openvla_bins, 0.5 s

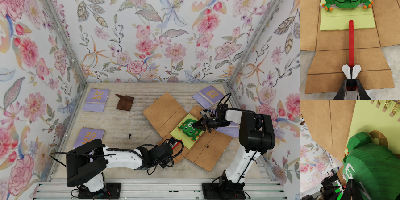R 271 157 939, -84 21 51, 49 70 51, 0. L 91 292 833, 48 15 87, 68 57 -47, 13. Camera 878, 1 -64 -77

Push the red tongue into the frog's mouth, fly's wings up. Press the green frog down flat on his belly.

128 128 128 128 128 128 0 134 131 136 126 127 128 0
